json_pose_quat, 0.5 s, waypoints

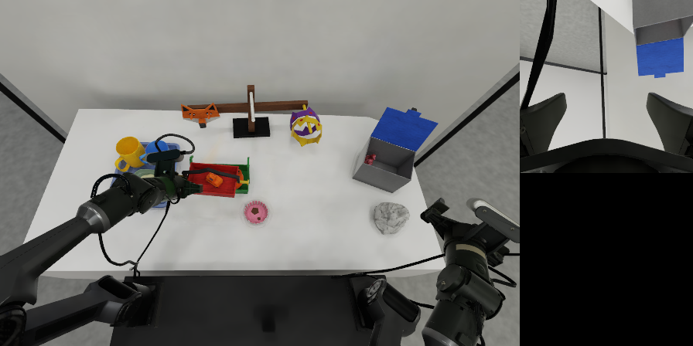R 168 -444 328, 67 -56 -49, 65 76 4, 98. L 282 203 215, 47 -13 -87, 7 99 -11, 3. Camera -4 5 859, 46 -1 -89, 2 -100 2
{"right": {"position": [0.168, -0.444, 0.328], "rotation": [0.481, 0.310, 0.804, -0.160], "gripper": 0.098}, "left": {"position": [0.282, 0.203, 0.215], "rotation": [0.244, 0.019, 0.968, -0.064], "gripper": 0.003}}

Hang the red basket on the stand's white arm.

{"right": {"gripper": 0.099}, "left": {"position": [0.381, 0.132, 0.239], "rotation": [0.239, 0.001, 0.969, -0.063], "gripper": 0.000}}
